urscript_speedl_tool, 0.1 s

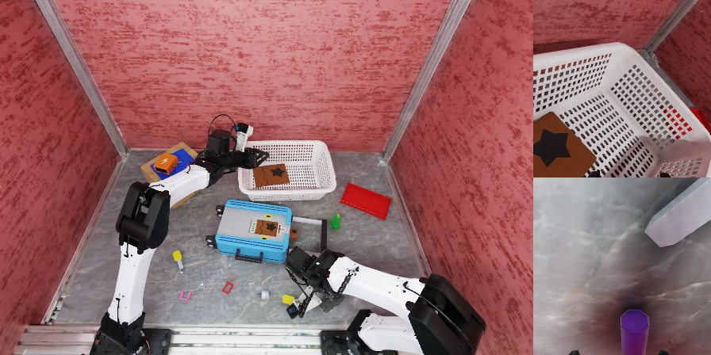R 184 846 263, 22 97 14, -52 0 85, 39. L -3 692 684, 81 30 50, 58 -53 -61, 29. Camera 882, 1 77 64, 100 -1 0

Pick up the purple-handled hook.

speedl(in_tool([-0.003, -0.003, 0.024, 0.00, 0.00, 0.00]), a=5) # right
rq_move(145) # right
speedl(in_tool([0.000, 0.000, 0.000, 0.00, 0.00, 0.00]), a=5) # left
rq_move(175) # left
